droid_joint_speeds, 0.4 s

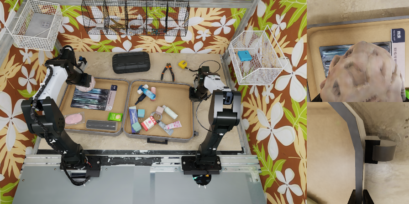R joints -3 107 73 -52 -9 3, 354 -294 52, 7 15 -99, -8 -98 -15, 9. L joints 5 100 86 -57 5 14, 399 323 157, 33 -6 -94, -18 -98 0, 71. Camera -150 -43 958, 47 -2 -88, 0 -100 2

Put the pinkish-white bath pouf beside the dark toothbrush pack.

[0.00, 0.00, 0.00, 0.00, 0.00, 0.00, 0.95, 0.24, 0.25, 0.15, 0.09, -0.01, 0.04, 0.28]
